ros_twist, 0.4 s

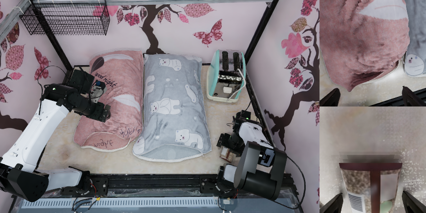R 148 -357 15, -1 1 -100, -48 -88 0, 83. L 245 221 220, 34 -11 -93, -34 -94 -1, 87. Camera -175 -39 869, 57 1 -82, -1 -100 -2

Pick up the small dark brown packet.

right_twist: {linear: {x: 0.000, y: 0.000, z: 0.000}, angular: {x: 0.01, y: 0.01, z: 0.00}}
right_gripper: {position: 0.029}
left_twist: {linear: {x: 0.000, y: 0.000, z: 0.000}, angular: {x: 0.00, y: 0.00, z: 0.00}}
left_gripper: {position: 0.086}
